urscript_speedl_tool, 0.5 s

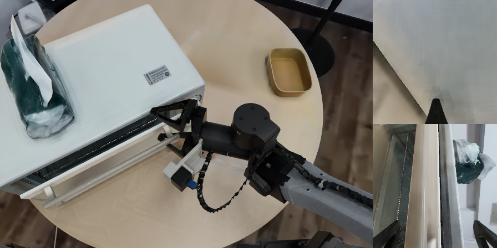R -43 486 208, -96 12 27, -7 -98 16, 93. L -395 652 172, 79 34 51, 48 -87 -15, 0. Camera 730, 2 92 40, 100 -2 0

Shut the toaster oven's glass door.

speedl(in_tool([-0.006, 0.000, 0.012, 0.00, -0.04, -0.01]), a=5) # right
rq_move(1) # right
speedl(in_tool([0.000, 0.000, 0.000, 0.00, 0.00, 0.00]), a=5) # left
rq_move(255) # left
